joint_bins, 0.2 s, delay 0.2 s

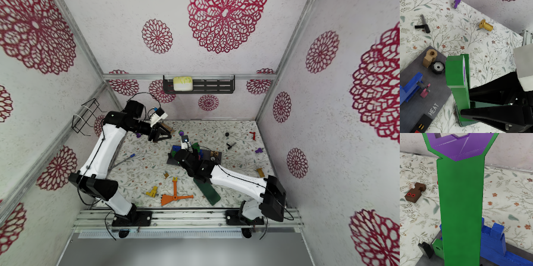R joints 62 84 68 -17 38 25, 285 19 271, 87 30 -40, 31 -95 -4, 18. L joints -13 96 115 -79 53 31, 305 91 362, 8 -84 -53, -88 -31 35, 31. Camera -118 -61 887, 64 -1 -77, -1 -100 0

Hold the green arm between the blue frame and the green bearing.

128 128 127 129 127 128 0 128 128 128 128 128 128 89
